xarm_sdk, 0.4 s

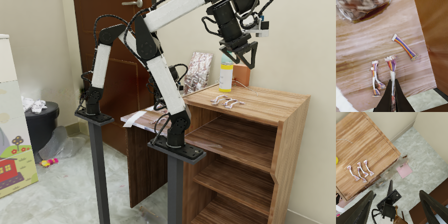R 135 -416 394, 37 -31 -88, -64 -77 0, 94. L 319 34 82, 37 -13 -92, -30 -96 2, 6. Camera -644 -741 523, 73 59 -35, 63 -77 0
right.set_servo_cartesian([135.4, -415.9, 393.9, 179.7, -28.9, -39.8])
right.set_gripper_position(850)
left.set_servo_cartesian([319.0, 33.6, 82.3, 178.8, -23.2, -16.7])
left.set_gripper_position(57)

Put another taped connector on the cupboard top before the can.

right.set_servo_cartesian([135.5, -415.6, 393.8, 179.8, -28.9, -39.8])
left.set_servo_cartesian([302.8, -1.8, 156.7, 176.5, -23.6, -12.9])
left.set_gripper_position(8)
